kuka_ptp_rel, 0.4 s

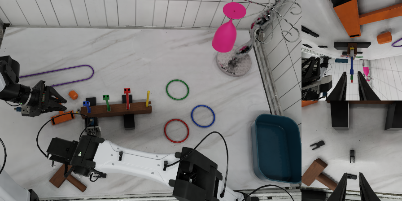R joints 73 128 108 -65 14 68, 169 122 66, 26 2 -97, 9 -100 1, 26. L joints 11 109 76 -67 46 -80, 331 247 107, 3 -73 -68, 100 8 -4, 23. Camera 0 11 849, 42 -7 -90, -3 -100 6

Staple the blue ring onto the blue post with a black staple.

R: PTP_REL {A1 -0.45, A2 0.94, A3 -3.13, A4 4.28, A5 -0.06, A6 -0.47}
R: GRIP(27.3)
L: GRIP(23.5)
